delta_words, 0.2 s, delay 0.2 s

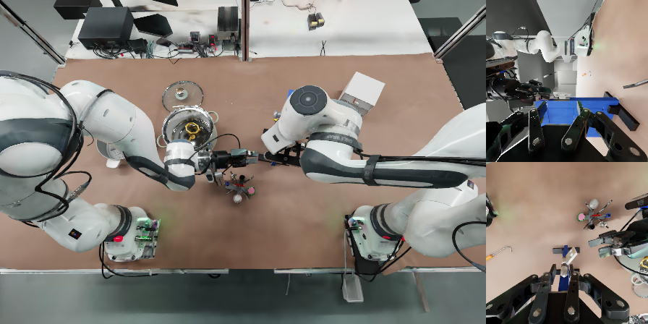R 139 669 300, 3 99 13, -98 0 21, 30. L 47 730 290, 100 1 7, -1 100 -1, 68. Camera 935, -1 94 35, 100 1 0

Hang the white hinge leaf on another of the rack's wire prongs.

R left 1 down 2 away 5 tipaway 0 close 1 L tipaway 0 open 1
